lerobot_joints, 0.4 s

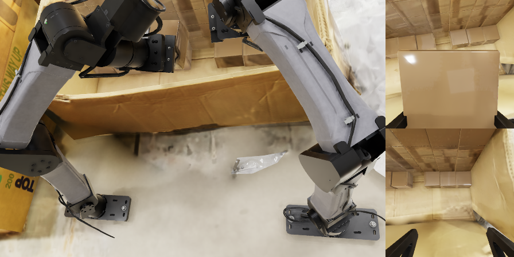R joints 36 96 125 -89 21 30, 317 -148 361, 58 0 -82, 1 -100 1, 92. L joints -54 104 132 -92 -21 -41, 273 43 342, 54 -10 -84, -15 -99 3, 79. Camera -115 -204 853, 38 27 -88, 10 -96 -25
{"right_j1.pos": 36.0, "right_j2.pos": 96.0, "right_j3.pos": 125.5, "right_j4.pos": -89.0, "right_j5.pos": 20.5, "right_j6.pos": 29.9, "right_grip.pos": 99, "left_j1.pos": -53.7, "left_j2.pos": 103.8, "left_j3.pos": 131.8, "left_j4.pos": -91.8, "left_j5.pos": -21.0, "left_j6.pos": -40.8, "left_grip.pos": 85}

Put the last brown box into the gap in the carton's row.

{"right_j1.pos": 36.0, "right_j2.pos": 96.0, "right_j3.pos": 125.5, "right_j4.pos": -89.0, "right_j5.pos": 20.5, "right_j6.pos": 29.9, "right_grip.pos": 100, "left_j1.pos": -43.7, "left_j2.pos": 117.1, "left_j3.pos": 126.2, "left_j4.pos": -81.7, "left_j5.pos": -15.4, "left_j6.pos": -41.7, "left_grip.pos": 70}
